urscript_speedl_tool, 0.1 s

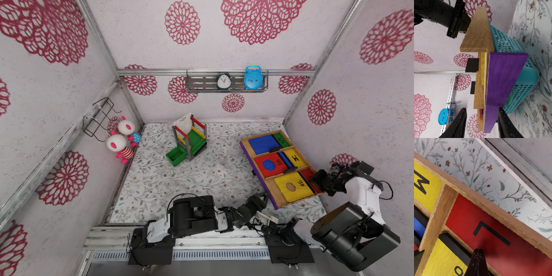R 517 670 279, -7 88 46, 68 38 -62, 0. L 274 678 213, 81 0 58, 0 100 1, 40. Camera 800, 0 77 64, 100 0 0

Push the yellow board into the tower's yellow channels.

speedl(in_tool([-0.057, -0.036, -0.004, 0.00, 0.00, 0.00]), a=5) # right
rq_move(255) # right
speedl(in_tool([0.000, 0.000, 0.000, 0.00, 0.00, 0.00]), a=5) # left
rq_move(145) # left
